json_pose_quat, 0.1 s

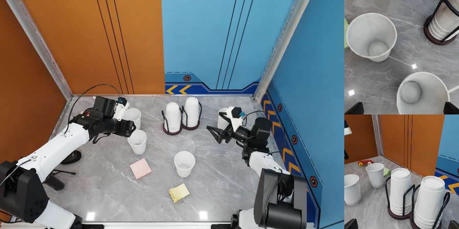R 375 -239 230, 63 77 -7, 77 -64 -2, 93. L 386 144 183, 54 -32 -78, -39 -92 10, 80. Camera -129 -60 878, 64 0 -77, 0 -100 0
{"right": {"position": [0.375, -0.239, 0.230], "rotation": [0.296, -0.666, -0.307, -0.612], "gripper": 0.093}, "left": {"position": [0.386, 0.144, 0.183], "rotation": [0.113, 0.927, -0.172, 0.314], "gripper": 0.080}}

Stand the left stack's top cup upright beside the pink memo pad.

{"right": {"position": [0.375, -0.239, 0.229], "rotation": [0.297, -0.666, -0.306, -0.611]}, "left": {"position": [0.368, 0.155, 0.200], "rotation": [0.113, 0.927, -0.171, 0.313], "gripper": 0.093}}
